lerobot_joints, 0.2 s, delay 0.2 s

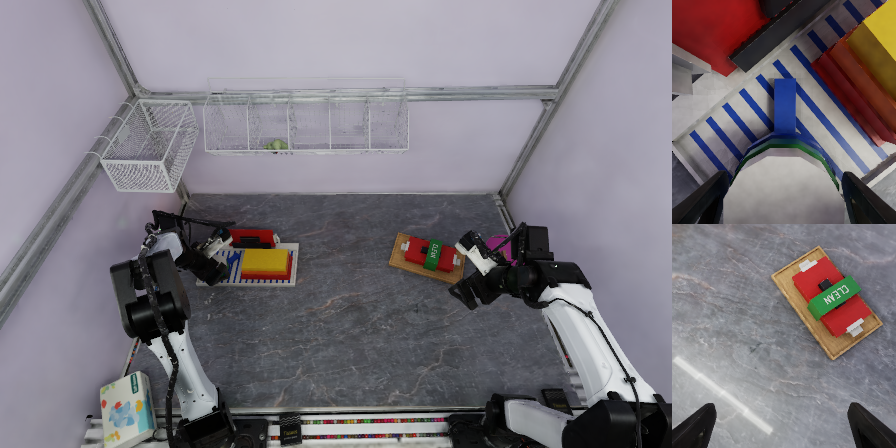R joints -4 68 60 -53 -21 -35, 287 -265 186, 47 33 -82, 57 -82 0, 94. L joints 21 120 84 -40 22 59, 432 398 32, 34 -28 -90, -66 -75 -2, 84. Camera -118 63 894, 64 -2 -77, -2 -100 1
{"right_j1.pos": -4.0, "right_j2.pos": 68.4, "right_j3.pos": 59.5, "right_j4.pos": -53.4, "right_j5.pos": -21.0, "right_j6.pos": -34.7, "right_grip.pos": 99, "left_j1.pos": 20.6, "left_j2.pos": 120.3, "left_j3.pos": 83.6, "left_j4.pos": -40.1, "left_j5.pos": 22.1, "left_j6.pos": 59.5, "left_grip.pos": 88}

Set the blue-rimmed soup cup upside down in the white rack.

{"right_j1.pos": -4.0, "right_j2.pos": 68.4, "right_j3.pos": 59.5, "right_j4.pos": -53.4, "right_j5.pos": -21.0, "right_j6.pos": -34.7, "right_grip.pos": 100, "left_j1.pos": 20.8, "left_j2.pos": 120.5, "left_j3.pos": 83.5, "left_j4.pos": -39.7, "left_j5.pos": 23.0, "left_j6.pos": 59.9, "left_grip.pos": 89}
